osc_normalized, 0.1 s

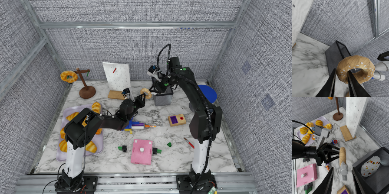R 451 -91 249, 28 67 -69, 88 -46 -9, 43. L 462 -31 159, 88 -47 -9, -27 -64 72, 25. Camera -128 -44 878, 63 -1 -78, -1 -100 0

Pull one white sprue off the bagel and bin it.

[-0.001, -0.003, 0.001, 0.000, 0.000, 0.000, 0.09, 0.000, 0.000, 0.000, 0.000, 0.000, 0.000, 1.00]
